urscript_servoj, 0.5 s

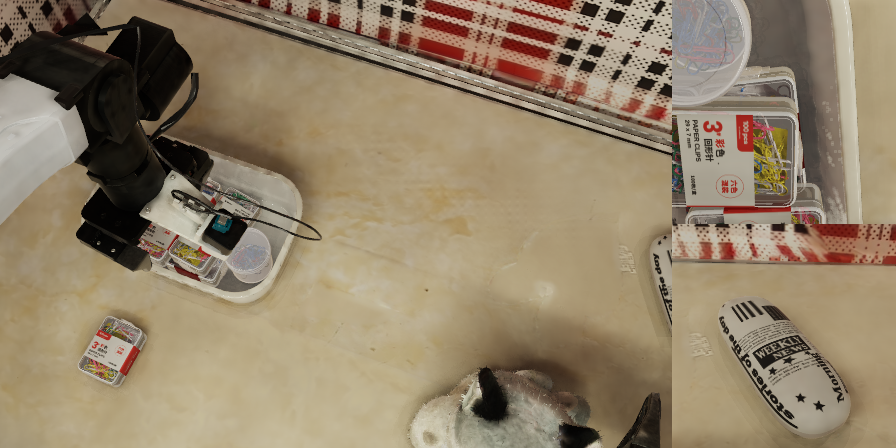R joints 3 90 15 63 4 -2, 378 -303 110, 98 -4 -22, -3 -100 5, 90. L joints -4 115 103 -79 5 95, 380 268 125, -3 -10 -100, -99 14 1, 85. Camera 169 -13 787, 38 16 -91, 36 -93 -1
servoj([0.0441, 1.5683, 0.2658, 1.0936, 0.0740, -0.0262]) # right
rq_move(0) # right
servoj([-0.0634, 2.0133, 1.8041, -1.3775, 0.0851, 1.6510]) # left
rq_move(15) # left

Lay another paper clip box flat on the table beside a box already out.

servoj([-0.0794, 2.1062, 1.9559, -1.4391, 0.0637, 1.6401]) # left
